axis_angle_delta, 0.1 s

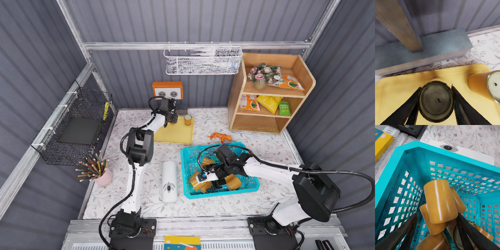R 180 -22 73, -9 63 -77, 94 30 14, 72. L 620 157 55, 65 -17 -74, -25 -97 1, 51. Camera -123 60 873, 63 0 -77, -2 -100 -1

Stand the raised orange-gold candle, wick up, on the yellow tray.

right position: 0.7 0.8 -0.6; rotation: 0.56 -0.71 -0.42 2.4; gripper: 7.2
left position: -0.1 0.0 -0.4; rotation: 0.67 0.74 -0.01 0.3; gripper: 6.6
